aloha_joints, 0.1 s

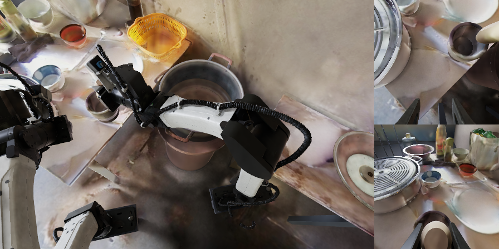R joints 46 103 67 17 0 0, 376 163 209, 66 68 -32, 72 -70 0, 33. L joints 15 60 54 -51 7 10, 267 279 185, 56 3 -83, 4 -100 0, 41. Camera -28 4 727, 40 -13 -91, -20 -98 5
[0.256, 1.049, 0.943, -0.884, 0.115, 0.182, 0.44, 0.806, 1.795, 1.178, 0.292, 0.003, 0.005, 0.35]

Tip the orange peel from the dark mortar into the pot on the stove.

[0.256, 1.049, 0.943, -0.884, 0.116, 0.182, 0.44, 0.809, 1.806, 1.192, 0.314, -0.002, 0.002, 0.00]
